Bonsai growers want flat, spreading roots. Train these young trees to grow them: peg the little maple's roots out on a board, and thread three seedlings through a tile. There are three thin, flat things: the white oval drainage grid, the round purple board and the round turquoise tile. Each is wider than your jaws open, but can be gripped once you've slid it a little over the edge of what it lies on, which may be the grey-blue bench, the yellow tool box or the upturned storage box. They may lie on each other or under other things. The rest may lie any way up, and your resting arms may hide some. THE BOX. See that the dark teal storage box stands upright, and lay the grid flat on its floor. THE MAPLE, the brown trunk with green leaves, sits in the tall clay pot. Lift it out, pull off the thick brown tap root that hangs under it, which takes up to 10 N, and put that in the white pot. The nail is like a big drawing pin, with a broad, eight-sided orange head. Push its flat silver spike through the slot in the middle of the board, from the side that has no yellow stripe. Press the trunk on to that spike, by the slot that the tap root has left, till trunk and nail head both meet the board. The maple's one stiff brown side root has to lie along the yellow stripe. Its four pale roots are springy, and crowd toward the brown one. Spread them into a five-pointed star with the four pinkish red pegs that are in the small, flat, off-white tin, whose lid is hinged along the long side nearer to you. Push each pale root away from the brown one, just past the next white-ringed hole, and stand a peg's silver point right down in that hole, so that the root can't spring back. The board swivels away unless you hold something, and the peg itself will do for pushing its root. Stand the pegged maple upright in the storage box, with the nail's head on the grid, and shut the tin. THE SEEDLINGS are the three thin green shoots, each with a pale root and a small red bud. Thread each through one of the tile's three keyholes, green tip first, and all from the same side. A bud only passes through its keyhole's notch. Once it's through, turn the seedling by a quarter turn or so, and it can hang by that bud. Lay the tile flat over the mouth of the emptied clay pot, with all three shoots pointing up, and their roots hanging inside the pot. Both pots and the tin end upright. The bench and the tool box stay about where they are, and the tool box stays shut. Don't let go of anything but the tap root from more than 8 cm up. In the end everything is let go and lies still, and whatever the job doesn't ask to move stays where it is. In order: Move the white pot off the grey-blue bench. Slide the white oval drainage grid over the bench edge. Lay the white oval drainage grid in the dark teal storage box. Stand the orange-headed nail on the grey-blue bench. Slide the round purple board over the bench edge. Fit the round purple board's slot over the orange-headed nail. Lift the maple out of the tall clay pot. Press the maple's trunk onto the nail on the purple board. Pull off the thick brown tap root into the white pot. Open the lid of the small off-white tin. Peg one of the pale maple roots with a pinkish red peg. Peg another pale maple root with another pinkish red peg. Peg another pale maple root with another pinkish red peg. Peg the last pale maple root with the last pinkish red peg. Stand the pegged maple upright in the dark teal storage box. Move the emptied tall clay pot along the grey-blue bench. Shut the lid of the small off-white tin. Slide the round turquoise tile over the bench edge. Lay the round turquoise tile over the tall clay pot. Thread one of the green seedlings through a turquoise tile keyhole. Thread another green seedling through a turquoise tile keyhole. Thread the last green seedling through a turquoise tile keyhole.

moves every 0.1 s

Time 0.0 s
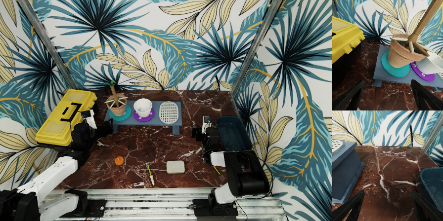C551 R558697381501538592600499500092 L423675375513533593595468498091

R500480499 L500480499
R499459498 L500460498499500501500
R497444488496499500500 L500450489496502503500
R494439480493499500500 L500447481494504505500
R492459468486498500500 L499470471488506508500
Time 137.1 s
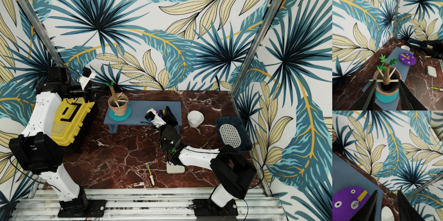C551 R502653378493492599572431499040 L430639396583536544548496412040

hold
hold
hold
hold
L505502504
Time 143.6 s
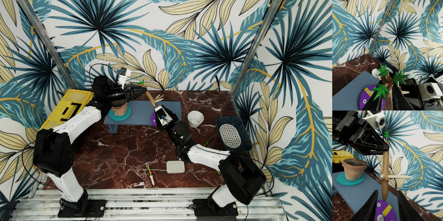C551 R495651378453491588584465542040 L481633392597499526522451415015

L498489497504499499490
L498490496503499499490
L498491497
L499495498
hold
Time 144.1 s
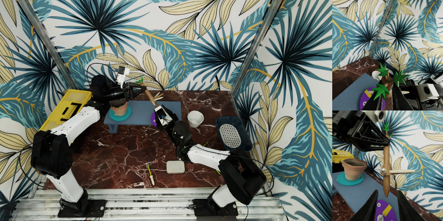C551 R495651378453491588584465542040 L480630391596497527522454414015

L500503501
L500503501
L500503501
L500503501
L500503501
L500503501
L500502501
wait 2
R497501505
R493501509
R494500509
R494493509
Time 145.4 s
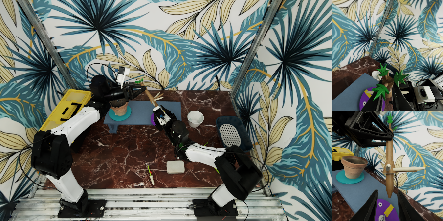C551 R494654380452493588583464542040 L480630391596497527522454414015

R495489509
R495489510
R497492508
R498493507
R498492508
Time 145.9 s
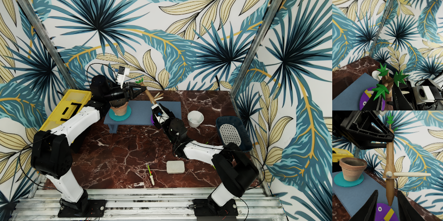C551 R492653382452492588583464542040 L480630391596497527522454414015

R497491510
R497493510
R498494507
R500495505
R501495503
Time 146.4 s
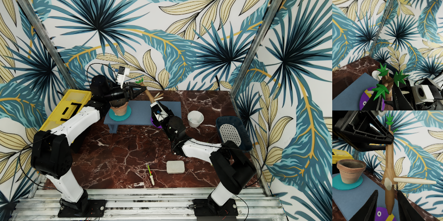C551 R491652384452491588584464542040 L480630391596497527523454414015

R501495503
R501495503500500501461
R500495503500500501461
R500497502500500501483
R499497501500499501486
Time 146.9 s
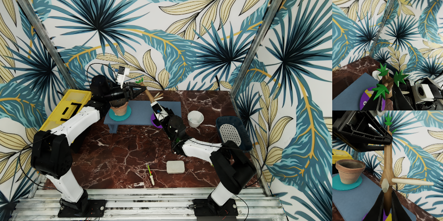C551 R491652385453491588584464542015 L480630392596497528523454414015

R499497501500500501486
R499497500500500501486
R500497500
R500497500
R500497500
R500497500
R500497499
R500498499
R500498500
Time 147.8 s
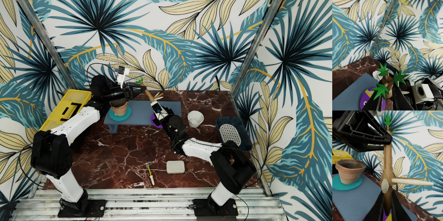C551 R491652385453492588584465542015 L480630392596497528523454414015

R500498500
R500498500
R500498499
R500498500
hold
R500498500
R501502500500500499490 L499498500501500500490
R502507501498500499490 L498495501502499500490
R502507501 L498495501
R502507500 L498495501
R502507500 L498496501
R502511501498501498490 L497493501
R502514501497501497490 L496491501503498499490
R503515501496501497490 L497492501503498499490
R502516501496501497490 L498494501
R502516501496500497490 L498494500
R502519501495501496490 L497491501503498499490
R502522502494501496490 L496489501504498499490
R503522502494501496490 L496488501504498499490
R503522502494501495490 L496489501504498499490
R502522502494501495490 L496489501504498499490
R502525502494501495490 L495487501504497498490
R503527502493501495490 L494486502505497498490
R503527502493501495490 L494486502505497498490
R503527502493501495490 L494486502505497498490
R503527502493501495490 L495486502505497498490
R503527502493501495490 L494486502505497498490
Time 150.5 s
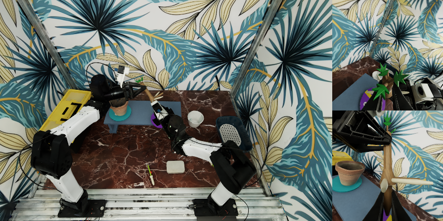C551 R491651385453490588584465542016 L480629392596497528523454414015

R503526502493501495490 L495486501505497498490
R503526502493501495490 L495487501505497498490
R503525501494501495490 L496487500504498498490
R503523501494501495490 L497488499504498499490
R500516500496500496490 L500491497
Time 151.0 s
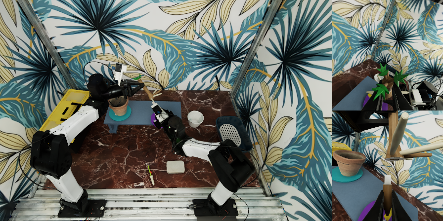C551 R492661386453502588582463544016 L478626393595493530525458412015

R498494499 L503498496
R499477498506500504490 L503504497
R499475498507500505490 L502507500497500501490
R499476499507500505490 L501508501497500501490
R499477499506500504490 L501508501497500501490
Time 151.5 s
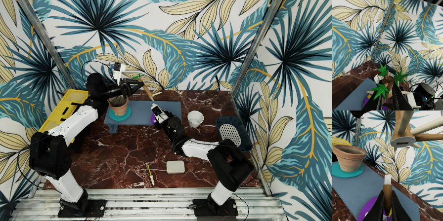C551 R492662386454503589582463544016 L478624392595492530525460412015

R500480499505500503490 L501508500497500501490
R500483499504500502490 L501507500
R500487500503500502490 L501506500
R499493501 L501505500
L501504499
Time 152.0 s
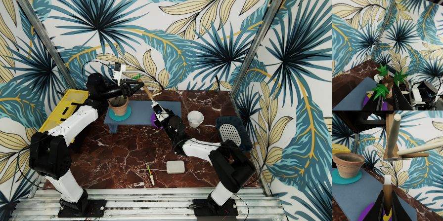C551 R492657386454497589583464542016 L478625393595493530525458413015

R500503500 L501504499
R500504500 L501503499
R500504500
R500504500
R500504500
R500504500
R499503500
R499503500
R500503500
R503505499
R505506498500500500490
R506509496
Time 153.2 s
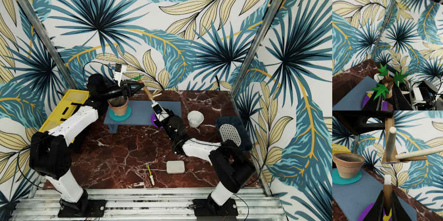C551 R492657386454497589583464542016 L478626392595494530525458413015

R506512494
R520512499497502498490
R533510506494506497490
R537507508492507496490
R538512508490507495490
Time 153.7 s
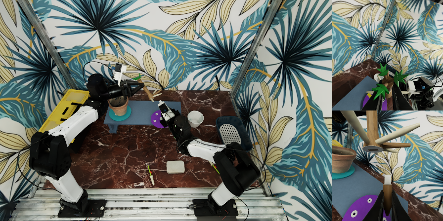C551 R502658388460501592585463537016 L478626392595494530525458413015

R537521507487507494490
R540529509485507493490
R528526505487505495490
R527525504487504496490 L503504500500497502490
R528525505487505496490 L506509499500493505490
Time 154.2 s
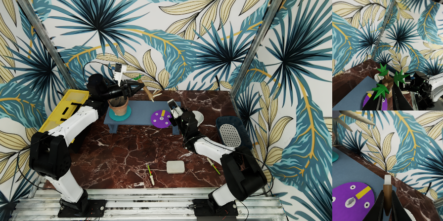C551 R516665392470516594586461533016 L478626392595494531526458413015

R536525507487506495490 L508513499499489507490
R528518506490505497490 L505512501498491506490
R526517506491505497490 L504515504498489507490
R526516507491504497490 L504519507497487508490
R532518509490506496490 L507524505496485509490
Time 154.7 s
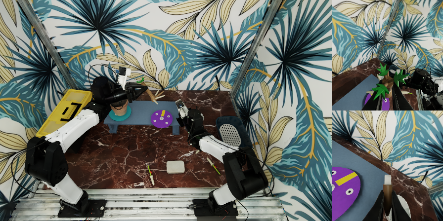C551 R529672395481529594587461530016 L482629391591501542539461416015

R527515508492505497490 L505519504497489508490
R524521507491504496490 L503518505498488508490
R526527508489504495490 L502518506498486508490
R533533511488506495490 L505520504498484509490
R525528508490505496490 L504516503498488508490
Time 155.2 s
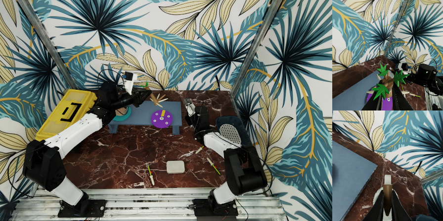C551 R542678399492538592588459525016 L486635390584510554554465423015

R523530507490504496490 L503515505498488508490
R524530507489504496490 L501517506498486508490
R531534510489506495490 L504519505498484509490
R524528507491504496490 L503515503498488507490
R511521503493502498490 L503518503498486509490
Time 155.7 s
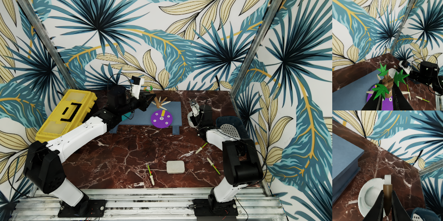C551 R552687401500547588587457523016 L489639389574517565566470432015

R502512501496500499490 L503521505498481511490
R500507501 L507526503498478514490
R500507501 L509529502497477515490
R500507501 L506530506497476515490
R500506501 L503531511497475515490
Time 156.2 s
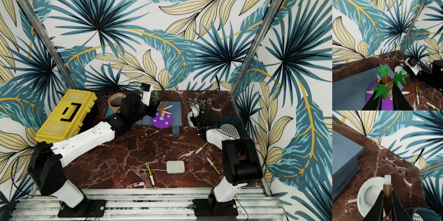C551 R552688401500548587587457524016 L495645385556527578583481448015

R500505501 L499525514498480511490
R500503500 L499523512498482511490
L499519511498484509490
L502515509498487507490
L504516507498488507490
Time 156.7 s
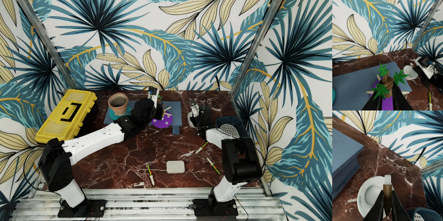C551 R552689401500549587587457524016 L496650386538532587592491463015

L502517507498489506490
L503517507497489506490
L502516507497492504490
L503515507497492504490
L503516506498491505490
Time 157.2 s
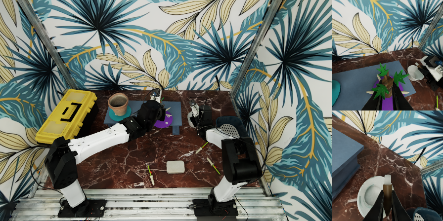C551 R552689401500549587587457524016 L496653386529534590596496471015

L506517505498491505490
L505516504497493504490
L502515505497495503490
L500511507498496502490
L500509507498497501490
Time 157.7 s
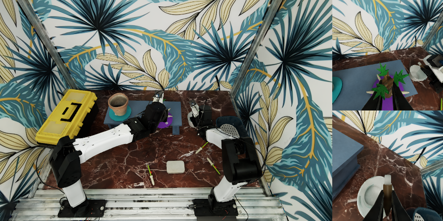C551 R552689401500549587587457524016 L498654386524535591597499475015

L501509507498497501490
L501510507498497501490
L501509505498498501490
L500508503
L499504502
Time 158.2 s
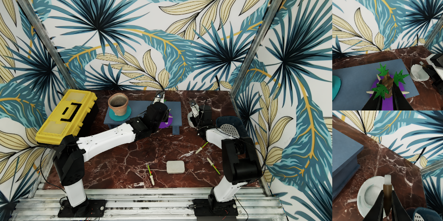C551 R552689401500549587587457524016 L498657387522537590597500477015

hold
L500498501
hold
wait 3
R501507500
R502515501
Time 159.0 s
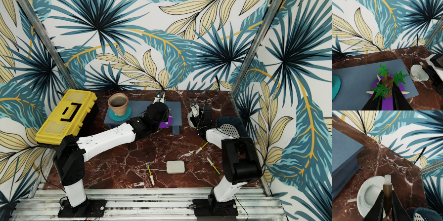C551 R552690402500550587587457524016 L498657387522537590597499477015

R502522501
R501526500
R500519498
R500508498
R500499499502500500531
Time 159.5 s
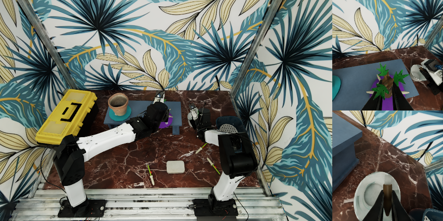C551 R553697402501551586587457525018 L498657387522537590597499477015

R500498499502500500531
R499499499502500500524
hold
R499500498
R499501498
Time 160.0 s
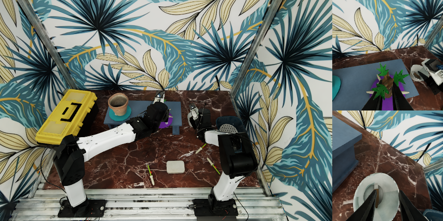C551 R553697402501550587587457524045 L498657387522537590597499477015

hold
hold
R499491499
R499482499
R499474499
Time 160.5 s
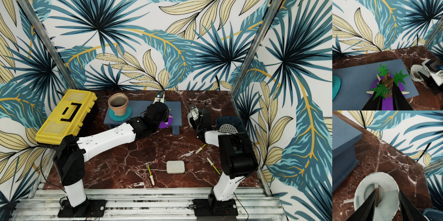C551 R553696401501550586587457524045 L498657387522537590597499477015

R499466500
R499470502
R500479502
R500491500
R499495500
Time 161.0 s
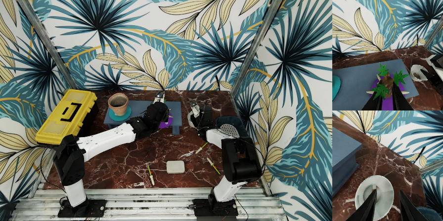C551 R553690401501549587587457524045 L498657387522537590597499477015

R499493501
R499492501
R499491502
R499491502
R500493501
